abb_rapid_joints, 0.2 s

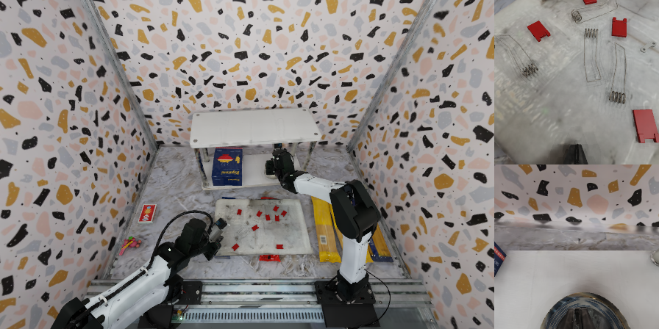R joints 28 114 75 9 18 13, 516 -82 147, 87 12 -47, 11 -99 -4, 5. L joints -32 43 10 -13 12 12, 179 147 59, 47 -55 -69, -76 -66 1, 0. Camera -127 57 864, 65 -2 -76, -1 -100 1
T_ROB_R: MoveAbsJ [28.4,114.2,75.1,9.0,18.2,12.5], vmax, fine, tool0;
T_ROB_R: g_MoveTo 5.5;
T_ROB_L: MoveAbsJ [-32.2,43.3,10.4,-12.7,11.8,11.9], vmax, fine, tool0;
T_ROB_L: g_MoveTo 0.0;

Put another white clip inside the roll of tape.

T_ROB_R: MoveAbsJ [27.7,118.1,85.2,-7.4,18.0,14.2], vmax, fine, tool0;
T_ROB_R: g_MoveTo 0.8;
T_ROB_L: MoveAbsJ [-32.9,43.2,10.3,-13.0,10.8,11.3], vmax, fine, tool0;
